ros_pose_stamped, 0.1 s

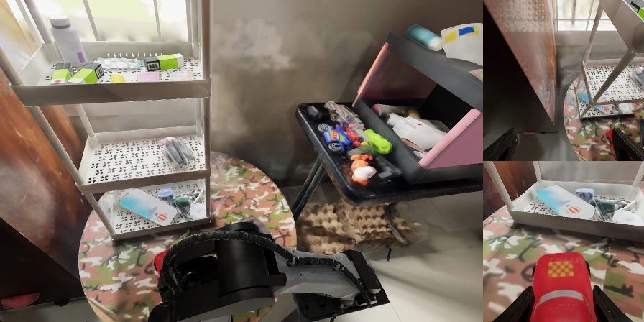R 158 59 60, 86 30 -41, 32 -95 -4, 59. L 194 351 491, 84 -3 -55, -2 -100 2, 93. Camera -89 -7 745, 66 -22 -72, -21 -97 10
right_pose: {position: {x: 0.1579, y: 0.0592, z: 0.0596}, orientation: {x: -0.829, y: -0.123, z: -0.535, w: 0.104}}
right_gripper: {position: 0.0589}
left_pose: {position: {x: 0.1941, y: 0.3505, z: 0.4910}, orientation: {x: 0.879, y: -0.007, z: 0.477, w: 0.013}}
left_gripper: {position: 0.0931}

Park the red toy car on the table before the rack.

right_pose: {position: {x: 0.1597, y: 0.0492, z: 0.0663}, orientation: {x: -0.831, y: -0.135, z: -0.535, w: 0.078}}
right_gripper: {position: 0.0724}
left_gripper: {position: 0.0932}
